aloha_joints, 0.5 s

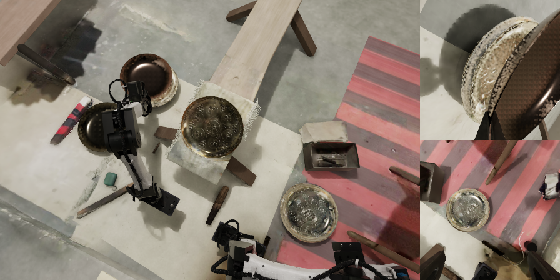R joints -70 76 98 -83 -7 -12, 116 -456 472, 28 -40 -87, -83 -56 -1, 94. L joints 38 120 62 2 1 -88, 371 482 133, 45 32 -83, 68 48 56, 3. Camera 67 -32 1218, 24 13 -96, 47 -88 0
[0.655, 2.086, 1.078, 0.027, 0.023, -1.538, 0.03, -1.217, 1.333, 1.714, -1.449, -0.123, -0.211, 1.00]

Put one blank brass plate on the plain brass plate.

[1.129, 1.789, 0.709, 0.295, 0.100, -1.576, 0.00, -1.217, 1.333, 1.714, -1.449, -0.123, -0.211, 1.00]
